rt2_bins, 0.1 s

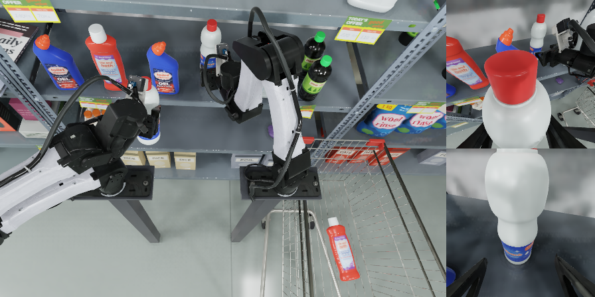R 412 -51 -298, 92 23 -30, 25 -97 2, 90. L 177 142 -193, 84 -23 -48, -27 -96 -1, 60. Camera -253 10 476, 42 -9 -90, -2 -100 9

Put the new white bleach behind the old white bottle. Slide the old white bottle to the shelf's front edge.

0 112 126 128 126 136 124 1 133 122 130 127 126 128 199
